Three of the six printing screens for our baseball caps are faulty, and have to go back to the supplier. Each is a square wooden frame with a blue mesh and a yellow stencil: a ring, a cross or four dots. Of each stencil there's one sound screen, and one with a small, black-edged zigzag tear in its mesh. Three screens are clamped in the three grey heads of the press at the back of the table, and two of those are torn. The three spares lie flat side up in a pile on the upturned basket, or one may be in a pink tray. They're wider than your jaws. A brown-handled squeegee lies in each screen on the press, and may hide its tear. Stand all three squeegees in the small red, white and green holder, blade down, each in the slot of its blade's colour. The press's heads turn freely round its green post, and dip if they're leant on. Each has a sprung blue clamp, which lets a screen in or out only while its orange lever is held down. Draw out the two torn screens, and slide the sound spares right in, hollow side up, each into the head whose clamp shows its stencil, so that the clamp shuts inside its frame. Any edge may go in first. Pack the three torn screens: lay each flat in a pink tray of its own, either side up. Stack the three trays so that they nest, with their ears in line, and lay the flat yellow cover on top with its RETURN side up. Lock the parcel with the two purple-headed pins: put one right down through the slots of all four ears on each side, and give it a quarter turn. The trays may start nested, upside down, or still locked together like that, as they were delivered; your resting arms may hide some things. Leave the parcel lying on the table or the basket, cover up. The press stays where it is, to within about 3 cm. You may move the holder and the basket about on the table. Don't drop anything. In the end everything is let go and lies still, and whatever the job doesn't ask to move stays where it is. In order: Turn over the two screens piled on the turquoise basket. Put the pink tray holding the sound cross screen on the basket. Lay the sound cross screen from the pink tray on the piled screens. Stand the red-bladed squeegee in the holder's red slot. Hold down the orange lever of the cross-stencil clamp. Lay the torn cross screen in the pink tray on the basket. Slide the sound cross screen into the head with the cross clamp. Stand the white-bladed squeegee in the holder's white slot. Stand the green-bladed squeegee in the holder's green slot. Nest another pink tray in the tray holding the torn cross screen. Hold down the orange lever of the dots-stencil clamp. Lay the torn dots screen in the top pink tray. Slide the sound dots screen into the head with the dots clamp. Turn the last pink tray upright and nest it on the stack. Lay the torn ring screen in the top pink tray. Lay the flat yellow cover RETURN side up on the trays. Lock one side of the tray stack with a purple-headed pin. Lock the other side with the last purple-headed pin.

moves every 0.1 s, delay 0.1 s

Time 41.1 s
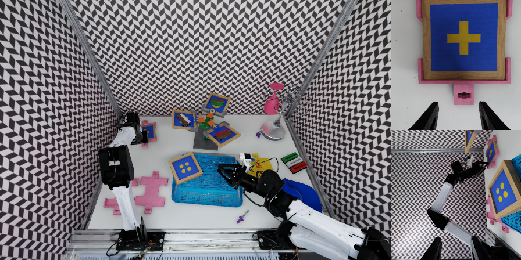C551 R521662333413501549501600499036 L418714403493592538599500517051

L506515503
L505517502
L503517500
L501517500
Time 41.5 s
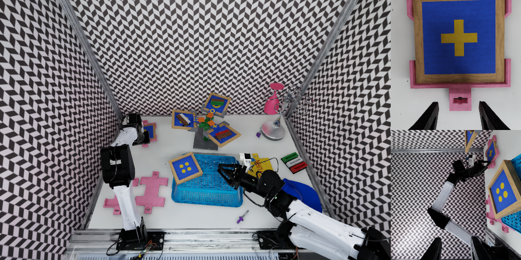C551 R521662333413501549501600499036 L420717404493592539599500516051

L501516500501499500500
L502513499
L502512499
L502512499
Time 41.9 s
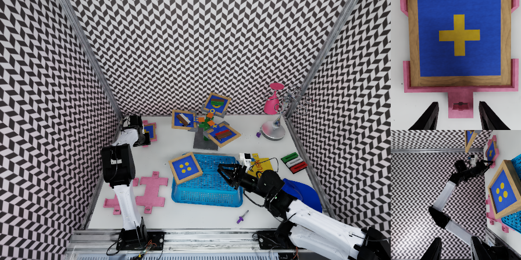C551 R521662333413501549501600499036 L420720405493592539599501516051

L501513499
L501513498
L501510498
L501508498
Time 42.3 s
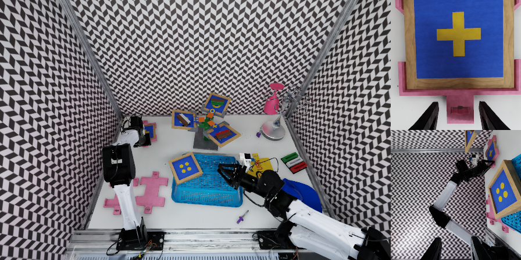C551 R521662333413501549501600499036 L420722405493592539599501516051

L501506498
L501506498
L501506497
L501505497
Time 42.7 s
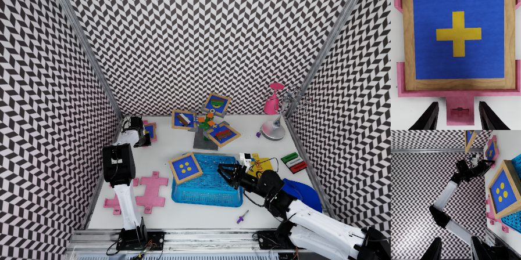C551 R521662333413501549501600499036 L420723405493592539599501516051

L501503499
L500501500500499500460
L500499501500499500460
L500500500500500500467
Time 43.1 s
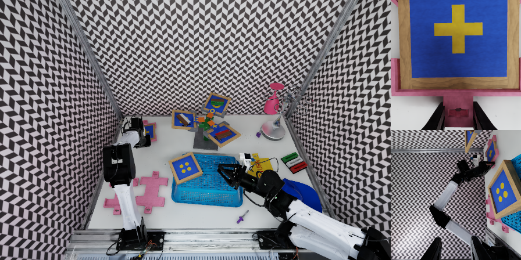C551 R521662333413501549501600499036 L420724404493592539599501516031

L500500500500500500469
L500500500500500500469
L500500500500500500469
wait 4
L500496500
L500492500
L500485500
L500478500
L503467496
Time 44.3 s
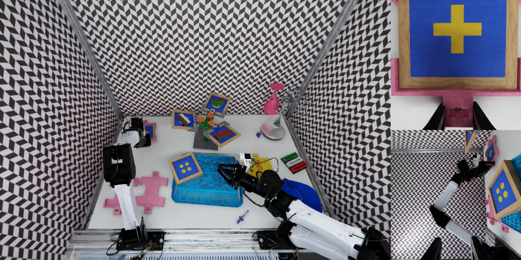C551 R521662333413501549501600499036 L420723404493592538599501516032

L506457494
L513440486
L520424480504500501490
L515431487505500501490
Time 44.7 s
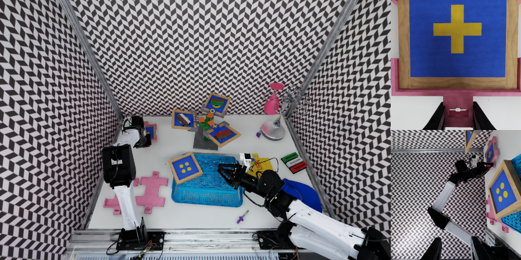C551 R521662333413501549501600499036 L424716399493594535599501516032

L516430483505500501490
L517434477503499500490
L522430468
L526421465503499500490
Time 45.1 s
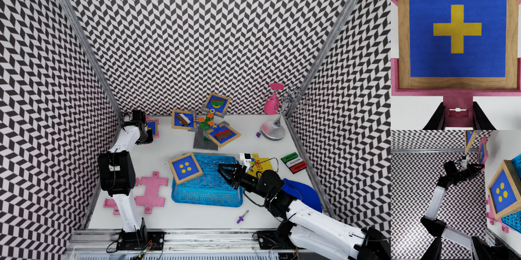C551 R521662333413501549501600499036 L430700394493593535599501515032

L518435476505499500490
L517438472504498500490
L518442467
L523436460
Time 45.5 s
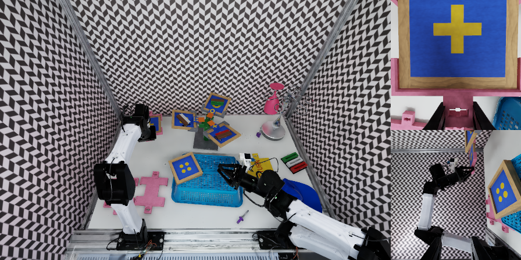C551 R521662333413501549501600499036 L438684387494593537599501515032

L530428456
L531429451503502501490
L529436446502505501490
L525451447500507501490
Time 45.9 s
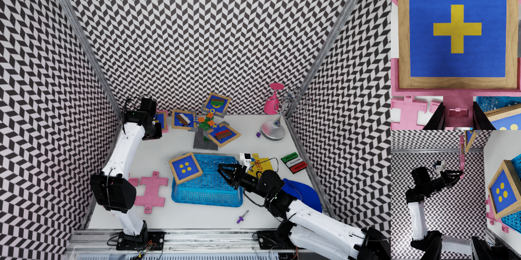C551 R521662333413501549501600499036 L451666376495592540599500511032

L521462450499509501490
L519469454500510501490
L511475466501507501490
L513478466502508500490
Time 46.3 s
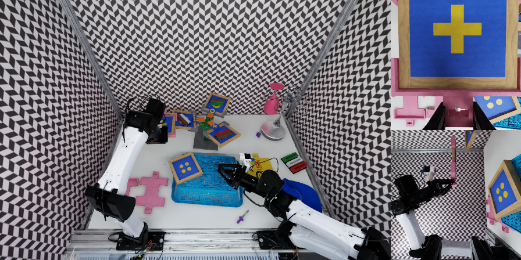C551 R521662333413501549501600499036 L460659364499593537600501499032

L516480465503510500490
L521481460503512500490
L515484467502510499490
L513492468502509500490
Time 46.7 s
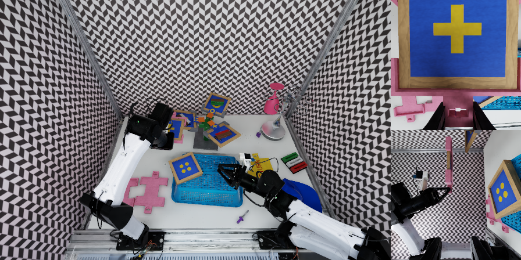C551 R521662333413501549501600499036 L468655355505592538599501486032

L514499467501509500490
L521502461501512500490
L516496472503509498490
L514497475504508498490
